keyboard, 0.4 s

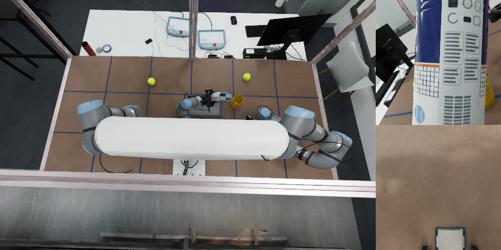R 547 1569 482, -1 100 0, 62 0 -78, 54. L 229 1395 670, 80 42 42, 15 53 -83, 72. Camera 1581, 0 96 29, 100 0 0

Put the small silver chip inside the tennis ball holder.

R> x1 L> x40
